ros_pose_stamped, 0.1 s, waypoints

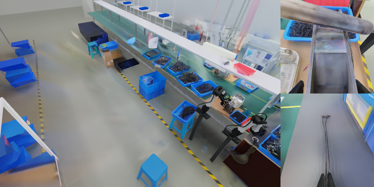R 392 -397 13, 89 -11 -44, -13 -99 0, 2. L 354 100 72, -1 -83 -55, -100 -1 3, 67. Camera -1525 -410 1645, 40 62 -67, 84 -54 0
right_pose: {position: {x: 0.3915, y: -0.3973, z: 0.0130}, orientation: {x: 0.847, y: -0.055, z: 0.528, w: 0.032}}
right_gripper: {position: 0.0025}
left_pose: {position: {x: 0.3544, y: 0.1003, z: 0.0718}, orientation: {x: 0.631, y: -0.615, z: 0.325, w: 0.343}}
left_gripper: {position: 0.0665}

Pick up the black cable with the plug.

right_pose: {position: {x: 0.3928, y: -0.3994, z: 0.0433}, orientation: {x: 0.843, y: -0.053, z: 0.534, w: 0.035}}
right_gripper: {position: 0.0000}
left_pose: {position: {x: 0.3495, y: 0.1000, z: 0.0791}, orientation: {x: 0.633, y: -0.614, z: 0.330, w: 0.338}}
left_gripper: {position: 0.0658}
